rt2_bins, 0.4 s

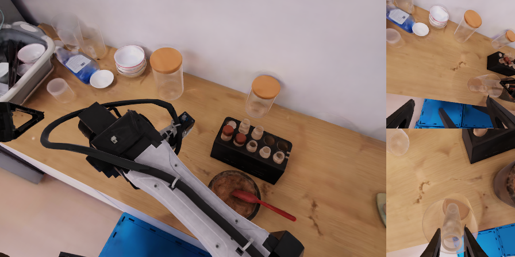R 291 119 187, 39 -9 -92, -54 -83 -15, 28. L 278 385 310, 65 -27 -71, -5 -95 31, 92. Camera 102 9 703, 47 9 -88, 19 -98 0

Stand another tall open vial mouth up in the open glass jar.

0 135 133 88 112 141 127 212 128 128 128 128 128 128 0
